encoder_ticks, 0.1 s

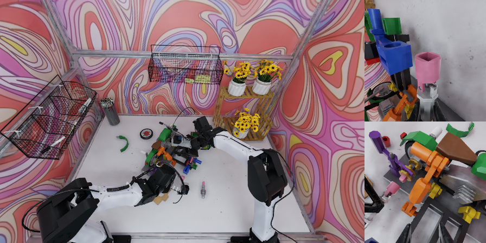R joints 29 113 89 -36 -38 -59, 366 13 131, 4 73 -68, 99 8 14, 30. L joints -51 87 35 10 -17 77, 282 46 62, 68 -35 -64, -55 33 -77, 13. Camera -90 15 818, 70 -1 -72, 0 -100 2
2374,3338,3063,1634,1613,1376,30,1473,3038,2449,2160,1854,2925,13

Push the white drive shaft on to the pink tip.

2374,3338,3063,1634,1613,1376,31,1480,3027,2440,2204,1859,2922,0
